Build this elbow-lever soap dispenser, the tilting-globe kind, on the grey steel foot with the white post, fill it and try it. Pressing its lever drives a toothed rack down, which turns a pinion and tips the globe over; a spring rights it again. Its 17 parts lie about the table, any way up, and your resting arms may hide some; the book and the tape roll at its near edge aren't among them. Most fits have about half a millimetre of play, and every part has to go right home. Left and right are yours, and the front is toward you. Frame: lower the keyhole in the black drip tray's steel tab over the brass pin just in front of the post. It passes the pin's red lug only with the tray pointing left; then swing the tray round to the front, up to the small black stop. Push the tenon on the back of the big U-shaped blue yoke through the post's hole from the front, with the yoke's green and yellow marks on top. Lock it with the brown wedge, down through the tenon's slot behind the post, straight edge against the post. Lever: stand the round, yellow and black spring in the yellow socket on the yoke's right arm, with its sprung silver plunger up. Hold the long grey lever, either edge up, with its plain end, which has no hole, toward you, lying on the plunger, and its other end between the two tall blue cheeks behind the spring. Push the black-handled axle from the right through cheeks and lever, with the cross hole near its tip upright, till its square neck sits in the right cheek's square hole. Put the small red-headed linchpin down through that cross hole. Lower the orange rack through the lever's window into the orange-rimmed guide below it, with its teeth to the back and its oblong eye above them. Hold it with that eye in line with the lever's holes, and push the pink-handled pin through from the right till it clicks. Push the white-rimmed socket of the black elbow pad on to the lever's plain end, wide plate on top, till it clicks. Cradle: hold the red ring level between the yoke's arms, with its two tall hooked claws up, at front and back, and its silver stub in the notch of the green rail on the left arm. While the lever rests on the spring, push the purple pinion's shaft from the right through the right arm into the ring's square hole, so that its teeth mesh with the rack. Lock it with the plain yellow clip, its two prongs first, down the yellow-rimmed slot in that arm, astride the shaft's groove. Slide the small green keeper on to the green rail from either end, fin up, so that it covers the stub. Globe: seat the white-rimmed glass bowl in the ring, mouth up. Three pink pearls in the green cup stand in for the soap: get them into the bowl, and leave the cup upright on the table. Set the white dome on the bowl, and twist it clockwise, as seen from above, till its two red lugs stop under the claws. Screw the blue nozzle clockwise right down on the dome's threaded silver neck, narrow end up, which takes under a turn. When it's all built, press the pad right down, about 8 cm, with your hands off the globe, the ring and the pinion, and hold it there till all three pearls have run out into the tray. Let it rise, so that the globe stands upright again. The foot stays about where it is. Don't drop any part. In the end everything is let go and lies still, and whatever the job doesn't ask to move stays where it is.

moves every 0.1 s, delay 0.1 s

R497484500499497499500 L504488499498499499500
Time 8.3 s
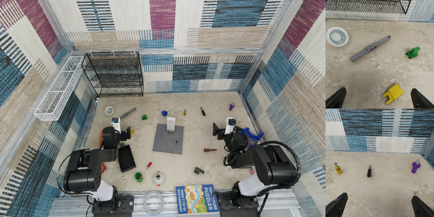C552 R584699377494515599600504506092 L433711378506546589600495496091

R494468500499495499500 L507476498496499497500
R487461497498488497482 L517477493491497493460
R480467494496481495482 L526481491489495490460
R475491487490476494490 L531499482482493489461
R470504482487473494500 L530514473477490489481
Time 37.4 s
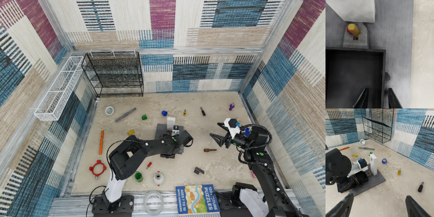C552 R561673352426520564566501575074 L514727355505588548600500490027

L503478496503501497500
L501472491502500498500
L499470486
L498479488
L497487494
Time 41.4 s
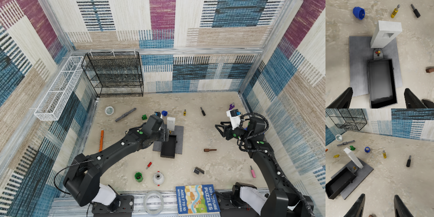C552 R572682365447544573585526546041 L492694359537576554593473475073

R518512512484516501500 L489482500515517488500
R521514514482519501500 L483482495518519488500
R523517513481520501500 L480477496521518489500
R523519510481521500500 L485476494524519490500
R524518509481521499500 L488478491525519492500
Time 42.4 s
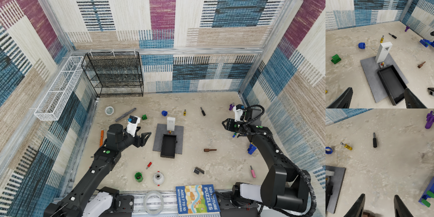C552 R588694372479573565594533493041 L473680354561540568578479442073

R527517499483522495500 L493486480529516502500
R527517497483523493500 L499490485521513501500
R527517496483523493500 L504494491514511501500
R528516495484523492500 L508497495508509500500
R530516494484523491500 L507501497505507500500
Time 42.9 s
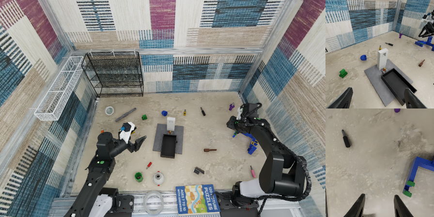C552 R599701373501587550590521461041 L469675349568523570572497431073

R529515493485521490500 L505503498503506500500
R527514493486519490500 L504504498502505500500
R523512493488516490500 L503505499502504500500
R516507493492512493500 L502504499
R511507495495508494500
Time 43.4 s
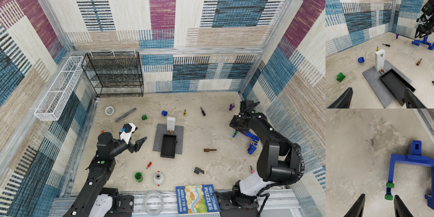C552 R607706372517592536582507443041 L471676348571522567569498428073

R508507497496505496500
R507509499497504497500
R506510500497503497500
R506509501498503497500
R507509501499503497500
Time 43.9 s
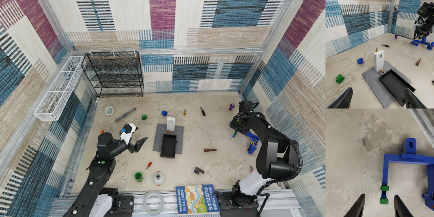C552 R609709372521592532579503439041 L471675348572521567568499427073

R507509501499503497500
R506507499498503497500
R504507497498502498500
R504506496498502498500
R504505496498502498500
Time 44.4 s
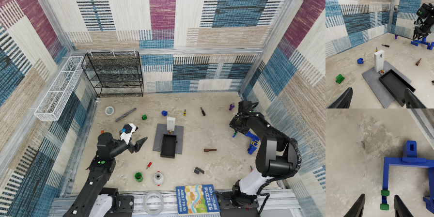C552 R609710373522592532579503439041 L471675348572521567568499427073

R503505496497502498500
R503505495497502498500
R502504496
R501502496
R500501497
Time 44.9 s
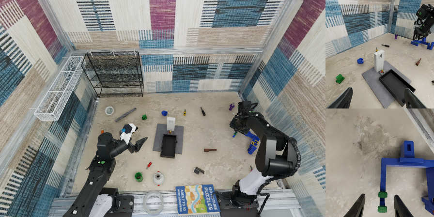C552 R610710373524592531578501437041 L471675348572521567568499427073

R500502497
R499501498
R499501499
hold
hold
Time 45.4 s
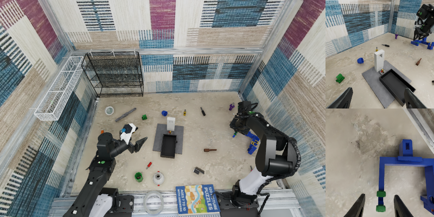C552 R611711372525592530577499437041 L471676348571521567568499427073

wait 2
R502507503
R505515505
R507521507501499499500
R508521508
R508514510504499499500
R507505510505499499500
